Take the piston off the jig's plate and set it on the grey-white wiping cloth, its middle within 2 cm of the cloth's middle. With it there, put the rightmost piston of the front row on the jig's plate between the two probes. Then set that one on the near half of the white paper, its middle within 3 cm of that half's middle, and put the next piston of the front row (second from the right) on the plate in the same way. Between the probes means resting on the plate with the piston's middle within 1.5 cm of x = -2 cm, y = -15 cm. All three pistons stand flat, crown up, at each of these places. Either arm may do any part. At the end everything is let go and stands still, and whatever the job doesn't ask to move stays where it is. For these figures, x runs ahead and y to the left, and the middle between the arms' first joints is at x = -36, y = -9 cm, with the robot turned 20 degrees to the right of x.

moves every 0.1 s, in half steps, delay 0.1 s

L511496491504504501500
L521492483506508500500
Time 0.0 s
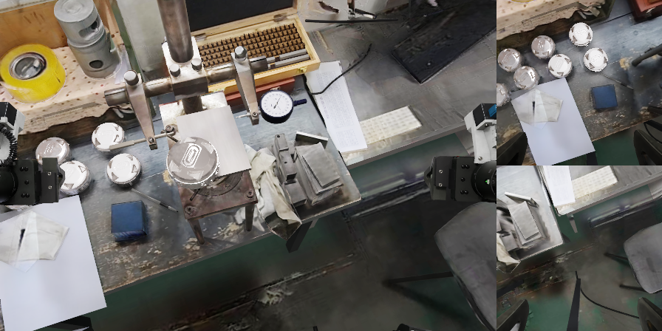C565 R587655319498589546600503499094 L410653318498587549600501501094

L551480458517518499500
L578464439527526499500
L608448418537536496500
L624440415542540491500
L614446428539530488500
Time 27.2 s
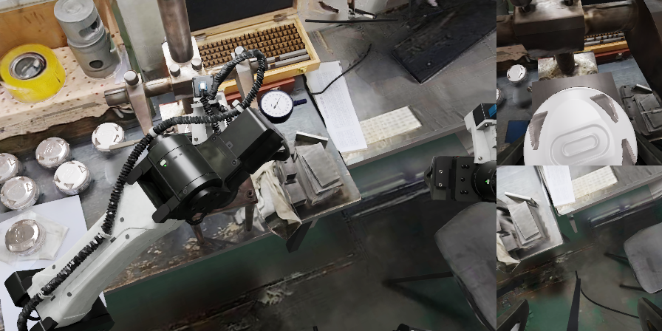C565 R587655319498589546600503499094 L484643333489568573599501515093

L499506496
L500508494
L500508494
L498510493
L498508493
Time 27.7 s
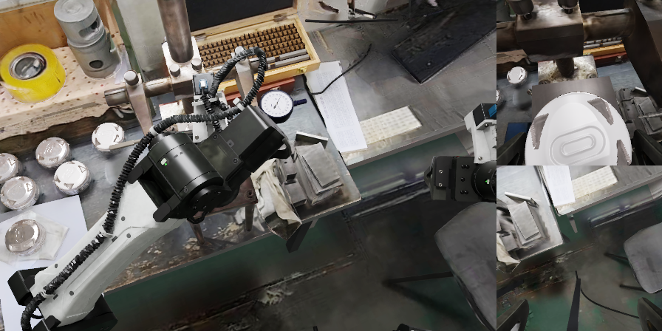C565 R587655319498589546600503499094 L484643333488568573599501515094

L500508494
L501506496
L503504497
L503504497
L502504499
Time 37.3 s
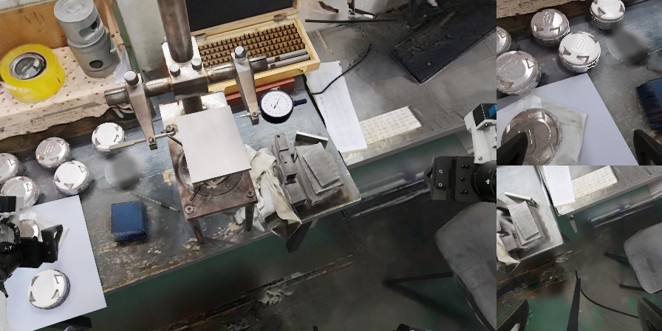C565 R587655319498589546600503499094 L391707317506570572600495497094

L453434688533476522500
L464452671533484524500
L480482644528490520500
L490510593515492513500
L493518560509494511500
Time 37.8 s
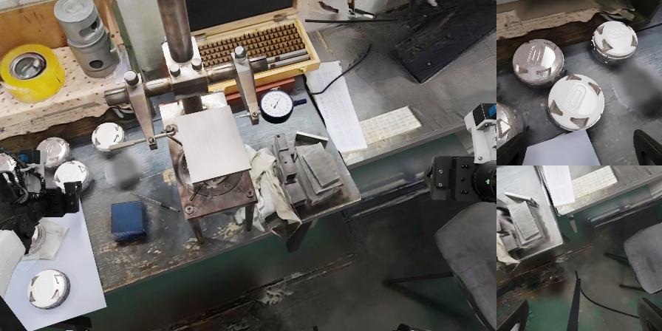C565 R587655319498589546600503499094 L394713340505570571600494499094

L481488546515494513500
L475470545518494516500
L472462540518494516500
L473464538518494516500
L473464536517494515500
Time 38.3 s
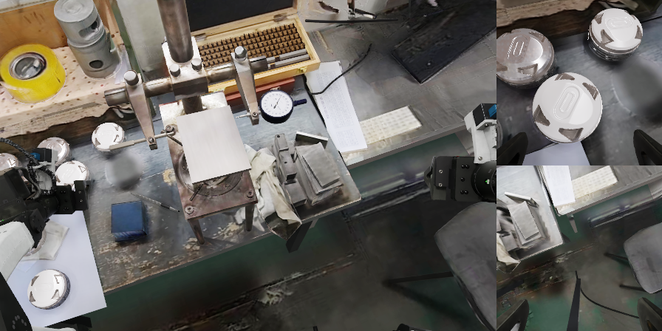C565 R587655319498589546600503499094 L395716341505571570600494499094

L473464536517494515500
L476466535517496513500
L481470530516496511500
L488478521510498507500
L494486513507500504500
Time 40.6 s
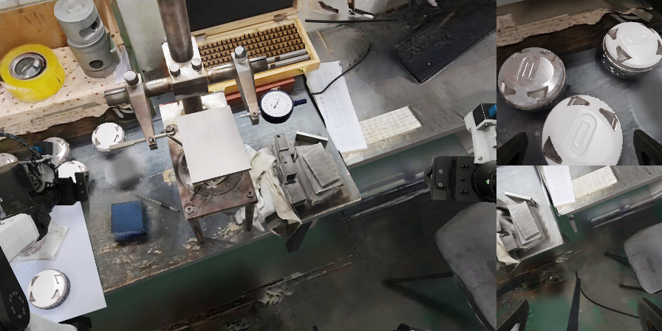C565 R587655319498589546600503499094 L392720349499566575600500501094

L501538502
L502536501
L505534497
L505522495
L505514495
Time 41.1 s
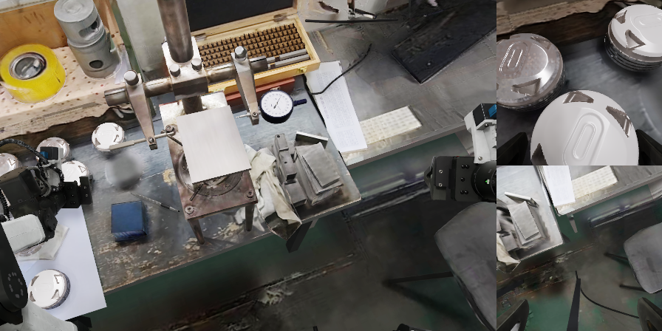C565 R587655319498589546600503499094 L392727349499566575600500501094

L505506497
L505508495
L506510493
L507512491
L507510491
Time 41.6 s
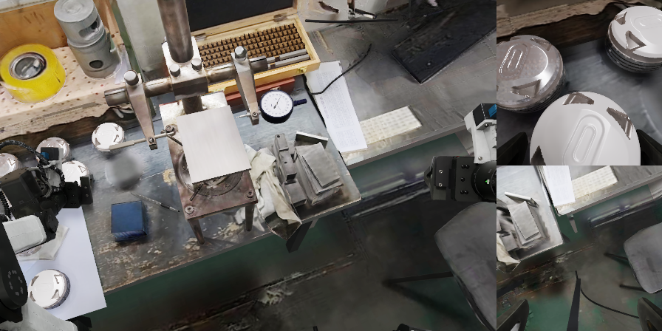C565 R587655319498589546600503499094 L392726350499565576600501500094

L502508494
L499504498
hold
hold
hold
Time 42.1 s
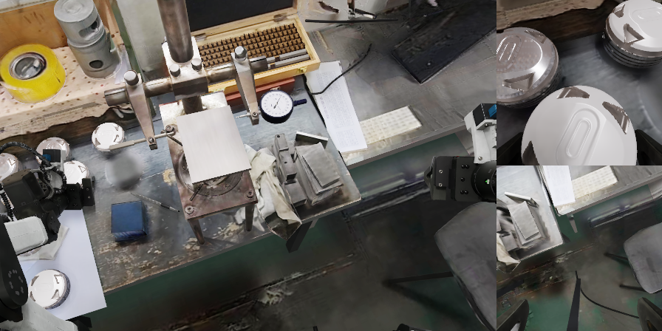C565 R587655319498589546600503499094 L392727349499565576600500501094

hold
hold
L500500500500500500460
L500500500500500500460
L500500500500500500472
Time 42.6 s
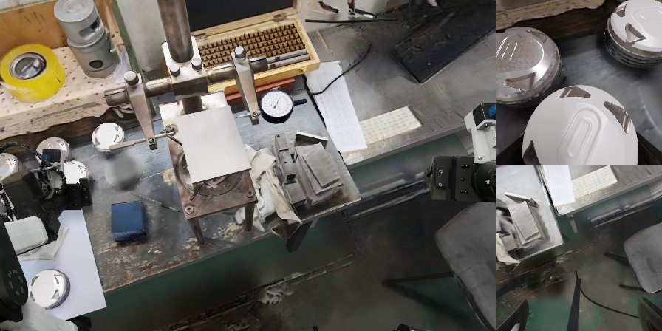C565 R587655319498589546600503499094 L392727349499565576600500501083

L500500500500500500472
L500500500500500500472
L501484498
L503468497
L510438488
L514408479
L520380472
L524364474508502502490
L538370455502506499490
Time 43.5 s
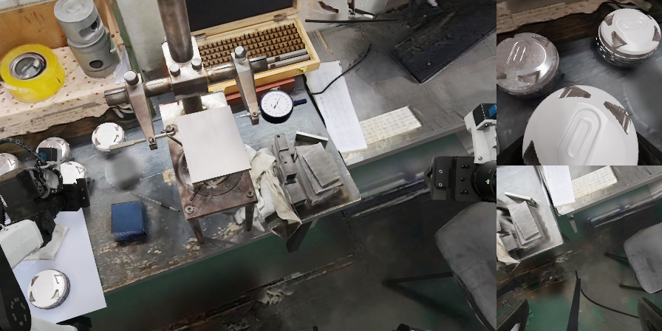C565 R587655319498589546600503499094 L395716344499567574600500502083

L551382438497508497490
L569394409493516496490
L585402391491522495490
L593406377490524493490
L602414367486526492490
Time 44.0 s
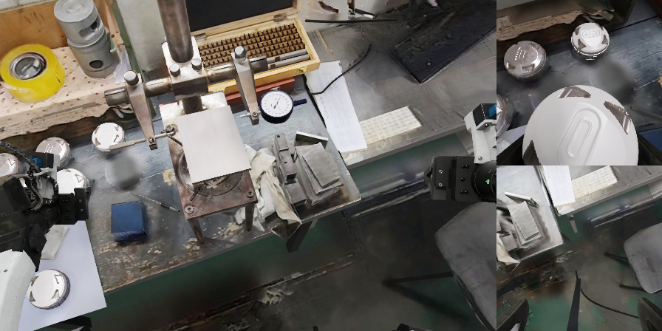C565 R587655319498589546600503499094 L406698327503570571600499496083

L599408370486526490490
L592392381488522490490
L578364401497518495490
L568350415505512497490
L542340431510496501490
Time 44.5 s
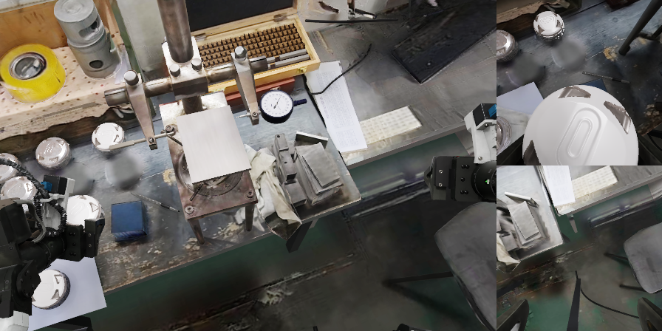C565 R587655319498589546600503499094 L423679308515574565598496482083

L519336441515480504490
L519338455521476506490
L524344465524478505490
L529370473523478500490
L521392483521472498490
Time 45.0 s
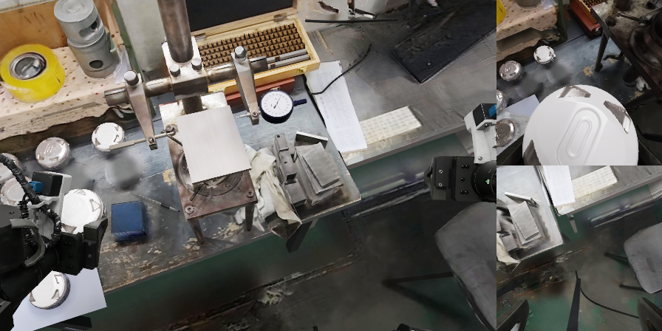C565 R587655319498589546600503499094 L435650300515567573598501479083

L525410493518466495490
L530410498521464491490
L566408508522468488490
L596410515523474486490
L621428526518476488490
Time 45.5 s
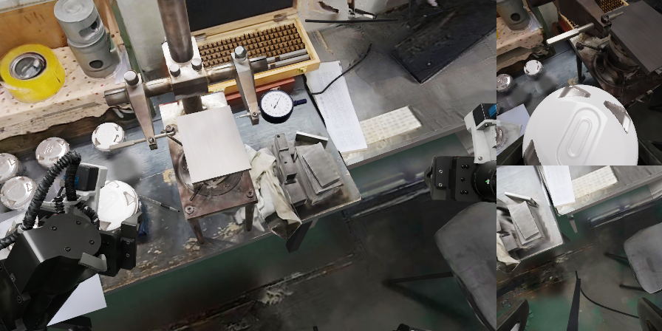C565 R587655319498589546600503499094 L456638299515564575598500480083

L629448535513478491490
L600470551509474496490
L568476561509472496490
L521476564509468496490
L496476565509468498490
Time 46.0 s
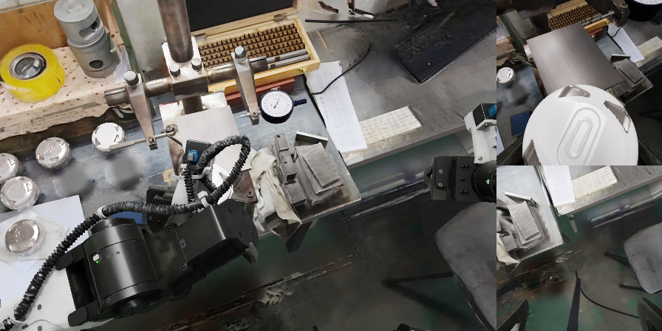C565 R587655319498589546600503499094 L487640308510567574599501486083

L473474559511472499490
L466472548512476501490
L463466529512482501490
L465460519513486499490
L463458514515488500490
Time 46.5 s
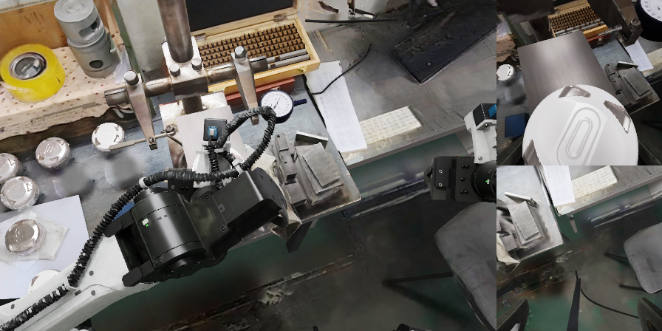C565 R587655319498589546600503499094 L489643315503568574600501495083

L461460512514488502490
L461460512512488501490
L461460512512488501490
L466464511512490501490
L476478506508494502490
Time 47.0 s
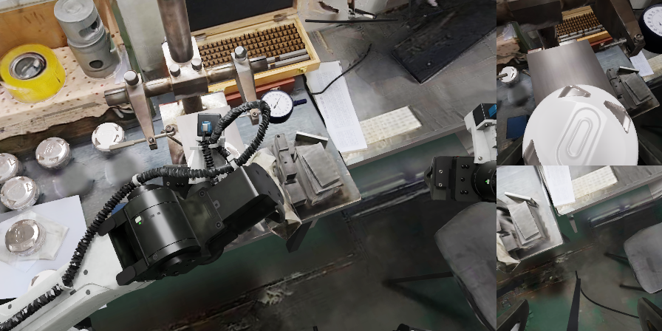C565 R587655319498589546600503499094 L486639317501565576600501499083

L485488500
L490492497
L494492498
L497492497
L497492497
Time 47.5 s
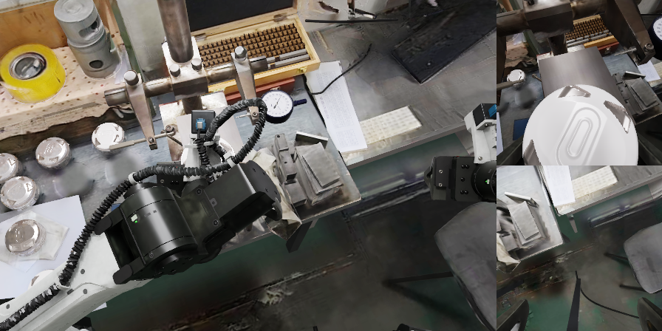C565 R587655319498589546600503499094 L484639317498564577600503500083

L497492497
L497492497
L499494498
L499496498
hold
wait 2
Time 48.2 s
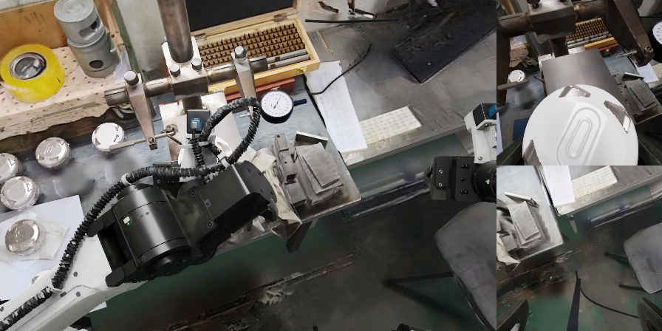C565 R587655319498589546600503499094 L484638317499563577600501500083

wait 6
L504506514500498500490
L505512526498494499490
L506520543498490499490
L513528558496488499490
L524534563496488501490
L530538563496490501490
L530534554496492501490
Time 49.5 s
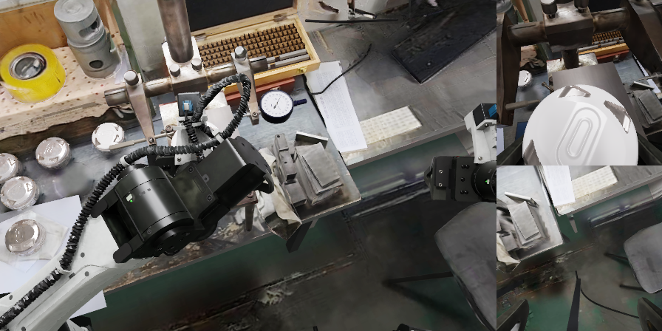C565 R587655319498589546600503499094 L481639326491564577599502510083

L524528546496492499490
L525524538497494497490
L523530529
L522536519
L521540514
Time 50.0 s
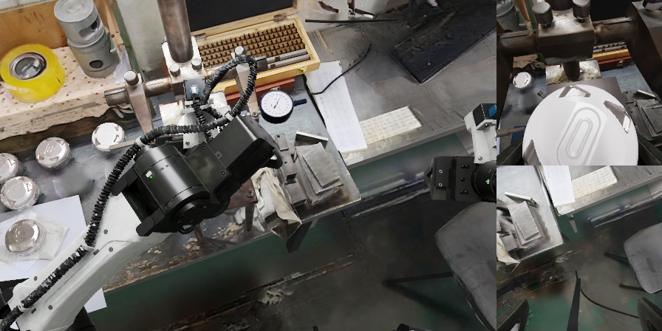C565 R587655319498589546600503499094 L481640331488563577599501514083

L521540512
L518534509
L516522509
L517520507
L515520506
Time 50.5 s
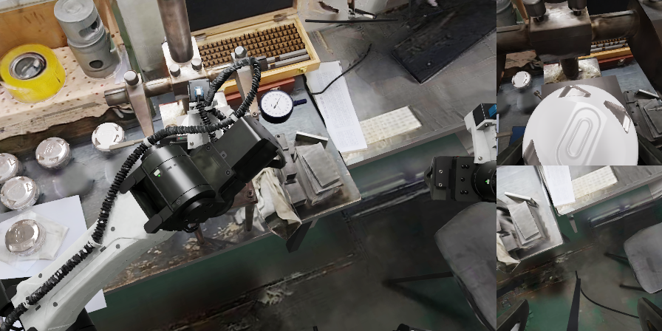C565 R587655319498589546600503499094 L482642332488564576599502514083

L515522506
L513522506
L511518505
L507512504
L505508504
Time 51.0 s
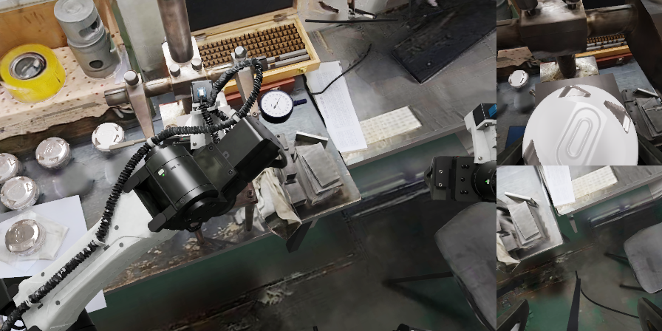C565 R587655319498589546600503499094 L483644332489565576599501513083

L505508504
L503508503
L504508501
L502504501
hold
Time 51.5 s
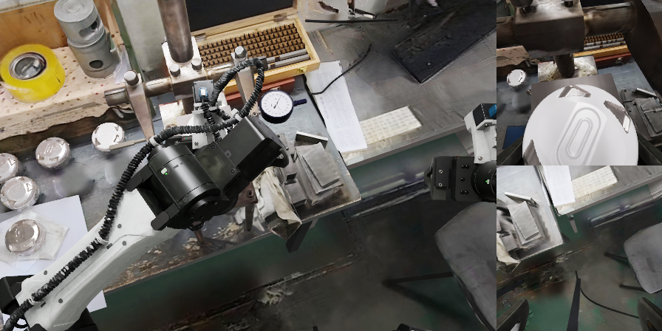C565 R587655319498589546600503499094 L484645332489565575599501514083

hold
L500502500499500502514
L500502500499500502513
L500502500499500502511
L499502498
